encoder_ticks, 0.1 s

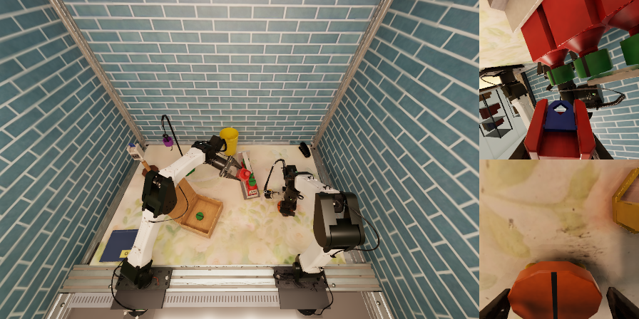R joints 2 99 59 -50 1 -73, 288 -296 28, 0 -1 -100, 96 -27 0, 95. L joints -28 139 126 -60 69 -88, 379 -73 170, -34 -88 -35, 83 -45 34, 46. Camera -58 -60 801, 64 -1 -77, -1 -100 1
2074,3175,2722,1477,2057,1222,95,1732,3631,3485,1367,2833,1052,46

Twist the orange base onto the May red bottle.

2072,3175,2708,1490,2052,1224,96,1732,3631,3485,1367,2833,1052,36
